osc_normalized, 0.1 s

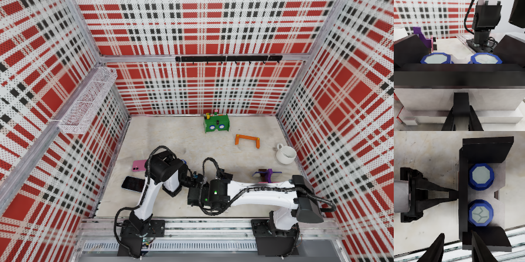R 113 -27 138, 39 -8 -92, -26 -97 -3, 30. L 173 -22 42, -27 -96 -9, -96 27 0, 16. Camera -122 51 885, 63 0 -77, 0 -100 0

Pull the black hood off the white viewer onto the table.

[-0.003, 0.000, 0.002, -0.005, 0.007, -0.001, 0.41, 0.000, 0.000, 0.000, 0.000, 0.000, 0.000, 1.00]
